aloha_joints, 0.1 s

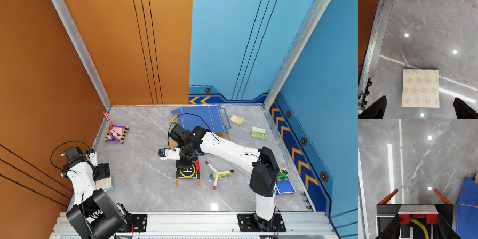R joints 54 110 100 -64 -12 -34, 221 59 134, -2 31 -95, 100 -1 -2, 48. L joints 41 67 46 -52 5 23, 186 452 87, 26 11 -96, 31 -95 -3, 89. Camera -135 49 875, 65 1 -76, 0 -100 -1
[0.722, 1.175, 0.800, -0.915, 0.090, 0.396, 0.96, 0.943, 1.928, 1.740, -1.117, -0.206, -0.588, 0.51]

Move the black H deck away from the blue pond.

[0.714, 1.199, 0.801, -0.939, 0.063, 0.375, 0.97, 0.944, 1.940, 1.703, -1.028, -0.195, -0.590, 0.45]
